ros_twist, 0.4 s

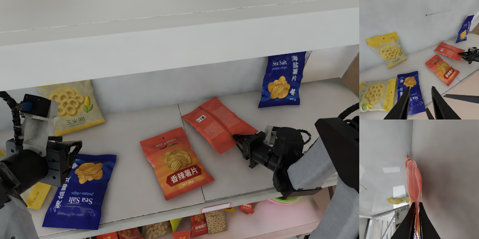R 378 -147 45, 80 48 -35, -29 -19 -94, 9. L 233 265 278, 80 -29 -52, -33 -94 1, 41. Camera -63 69 682, 64 -5 -76, -8 -100 0

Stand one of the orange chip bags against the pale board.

right_twist: {linear: {x: 0.001, y: 0.002, z: 0.007}, angular: {x: -0.02, y: 0.01, z: -0.01}}
right_gripper: {position: 0.006}
left_twist: {linear: {x: 0.000, y: 0.000, z: 0.000}, angular: {x: 0.00, y: 0.00, z: 0.00}}
left_gripper: {position: 0.040}
